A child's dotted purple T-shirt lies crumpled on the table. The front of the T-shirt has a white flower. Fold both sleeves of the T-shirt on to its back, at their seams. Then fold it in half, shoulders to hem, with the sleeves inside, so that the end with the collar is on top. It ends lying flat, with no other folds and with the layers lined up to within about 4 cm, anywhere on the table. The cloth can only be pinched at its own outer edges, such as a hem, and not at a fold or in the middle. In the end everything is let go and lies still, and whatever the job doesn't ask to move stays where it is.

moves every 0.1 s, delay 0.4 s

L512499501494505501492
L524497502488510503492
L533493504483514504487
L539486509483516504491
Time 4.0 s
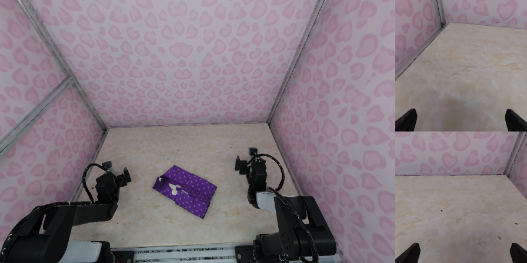C548 R562683364508532594600496493094 L393696353467539586594505533093

L538491506480517505487
L538499501476517506491
L537501497475517506487
L537498497476518506491
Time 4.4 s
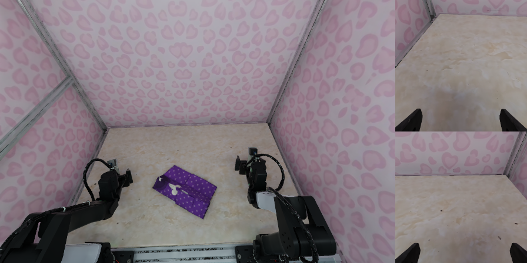C548 R562683364508532594600496493094 L399695353474548584597509525080

L537500497476518506487
L536504496475518507492
L537506495475518507487
L536506494475518507491
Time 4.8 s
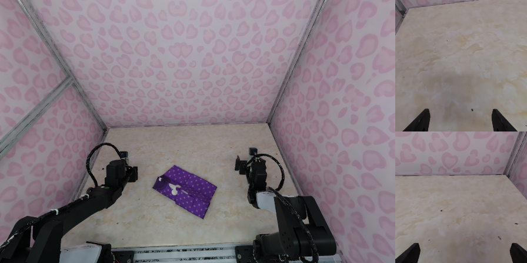C548 R562683364508532594600496493094 L413692356488564576599515503061

L536506494476518506488
L535507493476518506493
L535509493476518506492
L534510492476518506500
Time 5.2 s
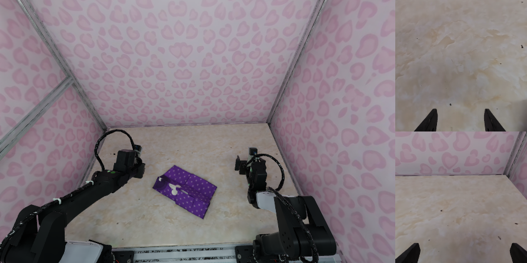C548 R562683364508532594600496493094 L425693357496579561597518482045

L534510492476518506500
L533509490476518506500
L522506489482513504500
L519505487483512504500
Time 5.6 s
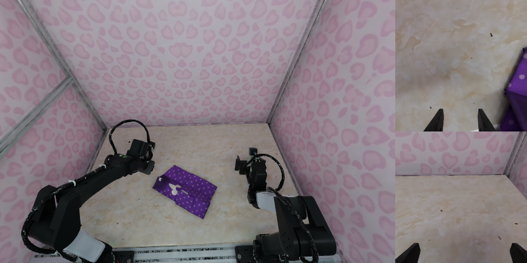C548 R562683364508532594600496493094 L437695358502590543591516462034

L516504487483512504500
L519503492484512504500
L514502491488509503500
L510502488488508503500
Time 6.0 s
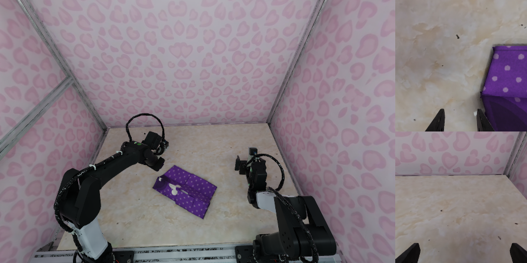C548 R562683364508532594600496493094 L445697358504596527585511449034

L507501488489507503500
L509501493490507503500
L509501492490507503500
L508501491490507502500
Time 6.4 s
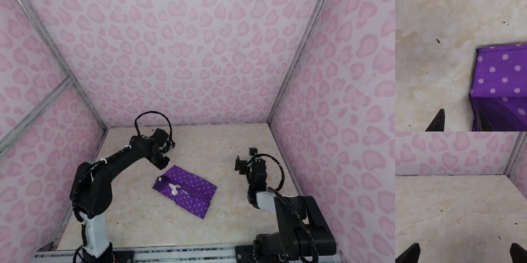C548 R562683364508532594600496493094 L451699358504599516580507440034

L508501490490506502500
L507501490490506502500
L505500490492505502500
L502500490493504502500
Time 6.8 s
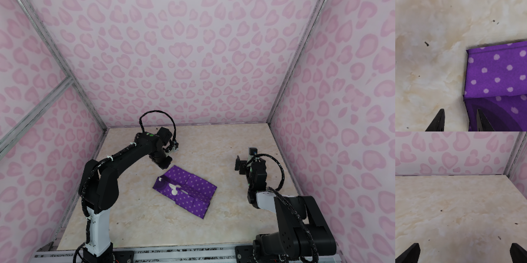C548 R562683364508532594600496493094 L454699358503599510577504436034

L500499490495503502500
L500498492496503501500
L500498493496502501500
L500499493496502501500
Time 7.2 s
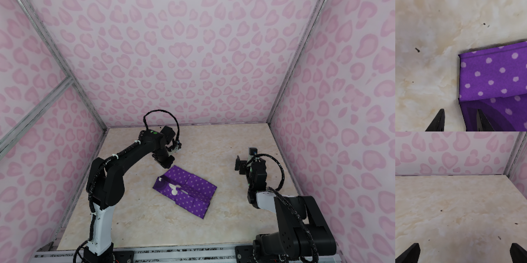C548 R562683364508532594600496493094 L456700358503600505574501433034

L500499495497502501500
L500500496
L500500497
hold
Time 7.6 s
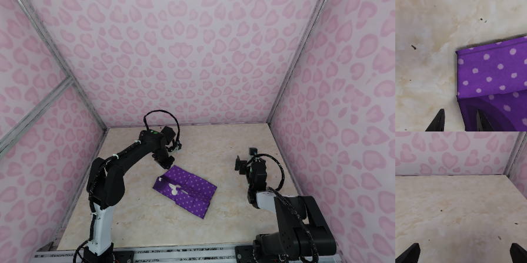C548 R562683364508532594600496493094 L456699357502600502574500432034

hold
hold
hold
L502511507498499500500
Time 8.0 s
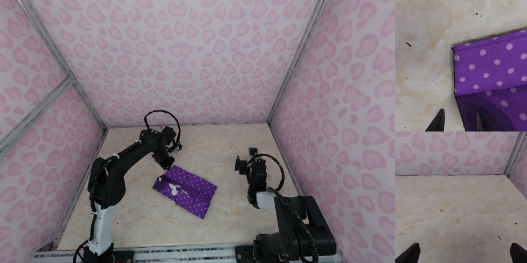C548 R562683364508532594600496493094 L456699356501600500572499431034

L504520511496499500500
L505526513495499499500
L502526507495499500500
L500519503
L499513503
L499508503
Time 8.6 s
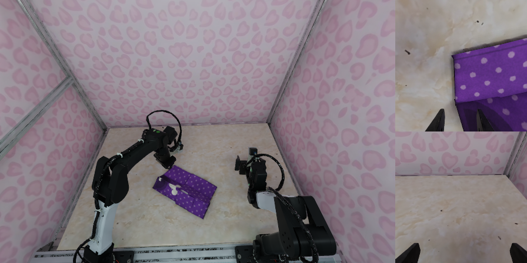C548 R562683364508532594600496493094 L457702358502600498572498431034

L498510502
L497513499
L496515497
L495517496
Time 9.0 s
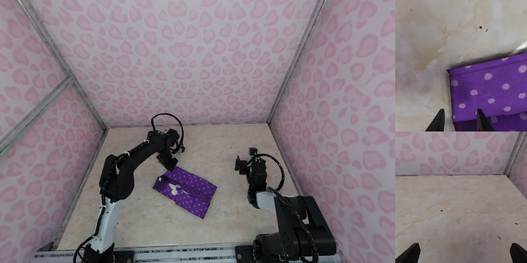C548 R562683364508532594600496493094 L458708359501600495572495431034

L495518496
L495516496
L495513496
L495510497
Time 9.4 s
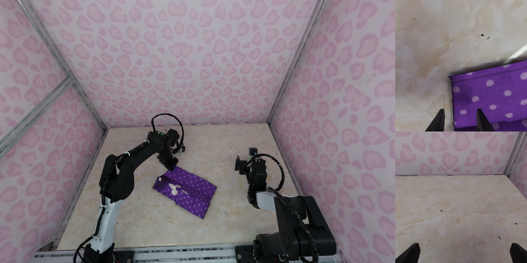C548 R562683364508532594600496493094 L459710360502600496572496431034

L495508497
L495508496
L495507496
L496506497498500500490
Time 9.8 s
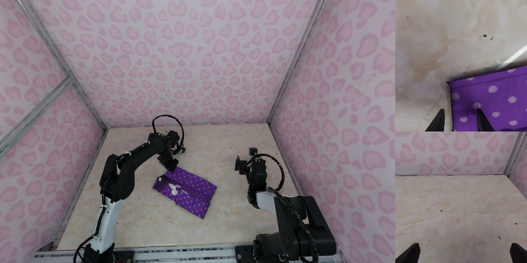C548 R562683364508532594600496493094 L459712360502600497572496431034

L496506497499500501490
L495505498499500502494
L494504498
L494504499
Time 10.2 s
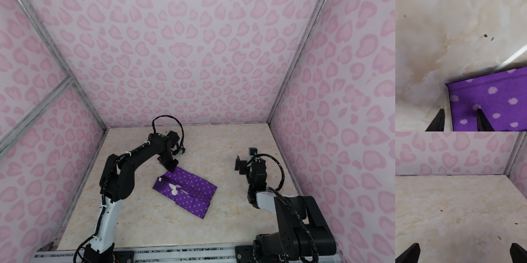C548 R562683364508532594600496493094 L459713359504600496572494431032

L494504498
L495504498500500503492
L495504498500500503492
L495504498500500503493
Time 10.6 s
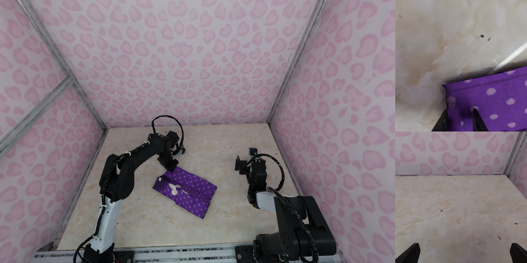C548 R562683364508532594600496493094 L460713359505600495572493431025

L496504497
L497504497
L497504497
L497504497
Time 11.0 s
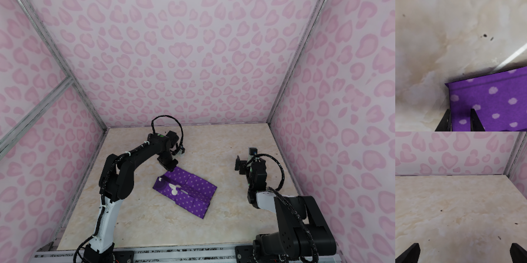C548 R562683364508532594600496493094 L459713359505600496573494431019

L497504497499500502493
L497504497499500502493
L497504497499500502494
L498504496
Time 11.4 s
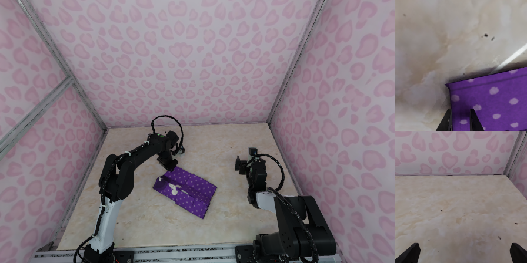C548 R562683364508532594600496493094 L459713359505600496573494431019

L498504496
L498504496
L498504496499501502485
L498504496499501502485
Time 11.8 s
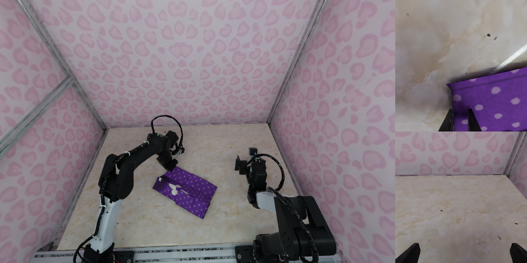C548 R562683364508532594600496493094 L459713360505600496573494432015

L499505495498501502489
L499504495498501502489
L499504495498500502489
L499504496
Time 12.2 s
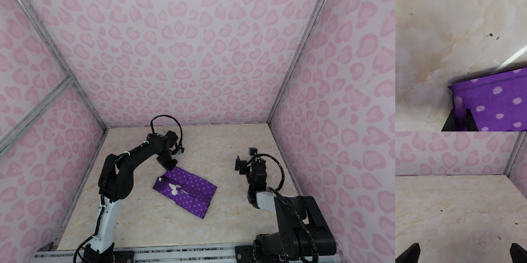C548 R562683364508532594600496493094 L458713360505600496573494432011

L499504497
L499504497
L498504497
L498503497
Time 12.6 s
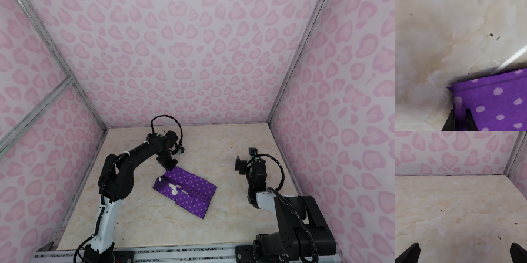C548 R562683364508532594600496493094 L458713360504600497573494432011

L498503497
L498503498
L498503498
L498503498
L498503498
L498503498
L499503498
L499503498
L499503498
L499503498
L499488496504501503490
L500473495510502506490
L501463494514502507490
L502449494517502506490
L504436498520503503490
L507426504523503500490
L509418508526504497490
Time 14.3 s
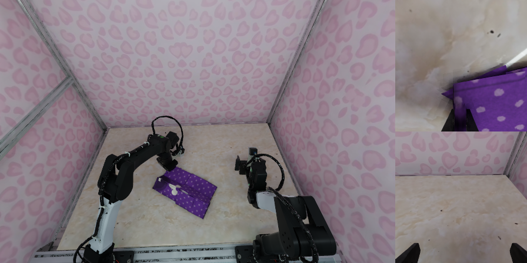C548 R562683364508532594600496493094 L457713358497600500572502431011

L510417507527504496490
L509422506526504496490
L509422506527506496490
L510421506527507495490
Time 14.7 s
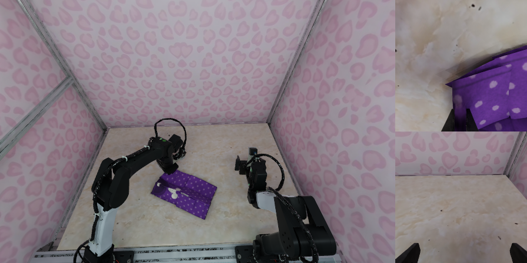C548 R562683364508532594600496493094 L457705354489599509568514428011

L509421506527508494490
L510418506527509494490
L510417505528510494490
L510418504527511494490
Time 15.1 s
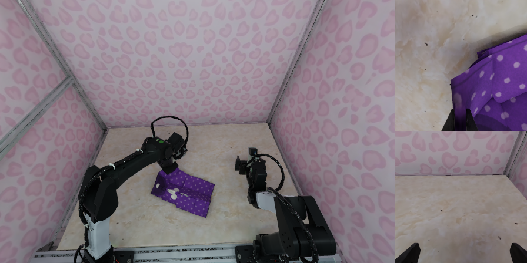C548 R562683364508532594600496493094 L458692352486596525563528427011

L510417502527512494490
L509415502527512494490
L508428504523509493490
L507431503522508493490
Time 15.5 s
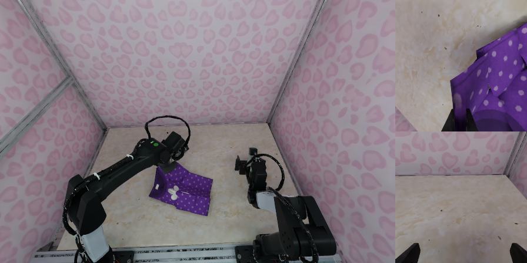C548 R562683364508532594600496493094 L459678351487590541554541427011

L507428502523509493490
L508419499526511493490
L507425500524509491490
L505428501523508490490
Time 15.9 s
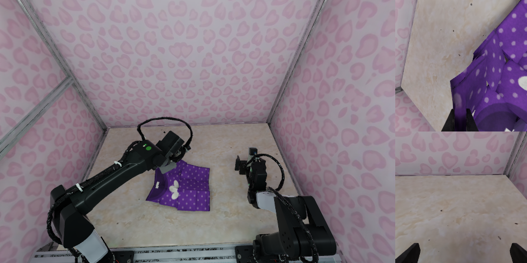C548 R562683364508532594600496493094 L461666350490583554544553427011

L505426500523509490490
L507420497526513491490
L507425498523511489490
L505430499521508488490
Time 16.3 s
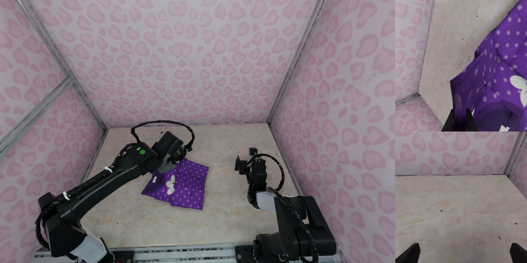C548 R562683364508532594600496493094 L463657349494578563535561429011

R499499501500499501500 L505426499523510488490
R498498501 L507419495525515488490
R498498501 L506422495523513487490
R499498501 L504428497520509485490
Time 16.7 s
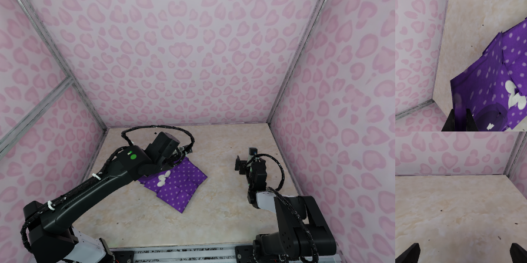C548 R562683364508532594600496493094 L464649348499571570526568431011

R499497501 L505438499517506485490
R497494503501497503500 L508432496518511485490
R494491504501495505500 L509419491522517484490
R494490504501495505500 L508421491521516483490
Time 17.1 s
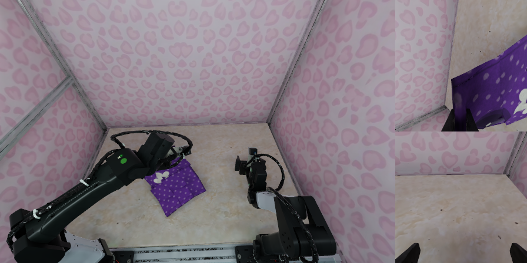C548 R562683364508533594600496493094 L464640347506564577517575436011

R496489504502496504500 L505427492519512483490
R497489504502498503500 L504437494516508483490
R494487505502495505491 L507431492517513483490
R490482508502492508491 L507418488521519482490
